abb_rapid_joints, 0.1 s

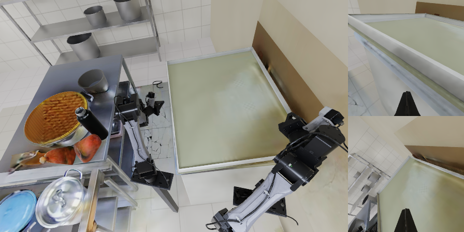R joints -41 29 53 -40 -41 32, 215 -283 699, 98 3 -21, -12 -73 -67, 0. L joints 25 127 48 60 53 10, 462 321 392, 85 -49 -21, -48 -87 10, 0. Camera -220 -49 1243, 55 25 -80, 24 -96 -14
T_ROB_R: MoveAbsJ [-41.2,29.1,53.5,-40.0,-41.3,32.1], vmax, fine, tool0;
T_ROB_R: g_MoveTo 0.0;
T_ROB_L: MoveAbsJ [24.9,126.8,48.2,59.7,53.1,9.6], vmax, fine, tool0;
T_ROB_L: g_MoveTo 0.0;

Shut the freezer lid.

T_ROB_R: MoveAbsJ [-42.2,29.3,53.8,-39.7,-42.8,31.8], vmax, fine, tool0;
T_ROB_L: MoveAbsJ [28.0,122.8,46.5,53.4,56.1,11.6], vmax, fine, tool0;
